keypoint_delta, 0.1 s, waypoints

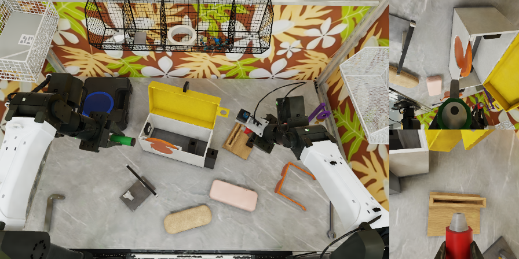R 195 668 332, -35 82 46, 48 -26 84, 24. L -207 594 272, 49 86 13, 19 -25 95, 24. Camera 834, 1 89 46, 100 -1 0

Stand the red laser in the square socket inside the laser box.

R464448473499485528476497487 L499501500496506477506493523
